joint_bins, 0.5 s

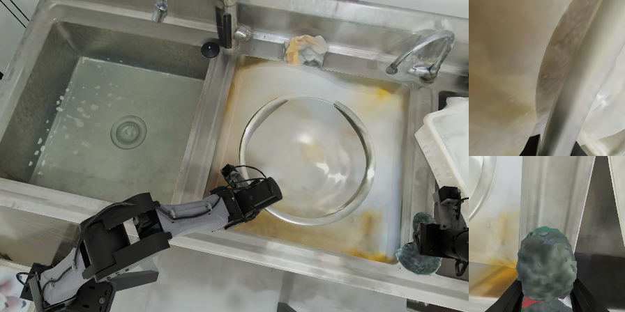R joints -33 100 66 -46 -6 -40, 300 -478 119, 20 1 -98, 12 -99 2, 49. L joints -52 136 83 -9 -7 -104, 334 -88 -4, 39 -29 -87, 69 -54 48, 19. Camera 147 -53 896, 30 7 -95, 22 -98 0

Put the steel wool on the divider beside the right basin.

128 129 126 132 128 128 23 127 126 131 133 130 128 0
